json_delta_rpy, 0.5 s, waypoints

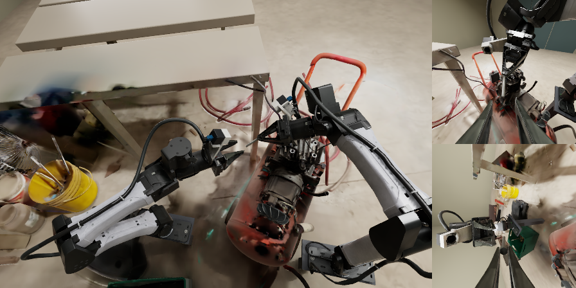R 272 -6 762, -13 90 -41, 24 -37 -90, 11. L 227 65 757, 57 -80 -18, -81 -58 0, 34. Camera -86 8 1343, 47 18 -87, 20 -98 -9

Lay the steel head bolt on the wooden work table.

{"right": {"position": {"x": -0.1, "y": 0.0, "z": -0.3}, "grip": 0.06}, "left": {"position": {"x": 12.5, "y": -18.4, "z": -3.1}, "rotation": {"roll": -0.3, "pitch": -0.4, "yaw": -0.1}, "grip": 0.36}}
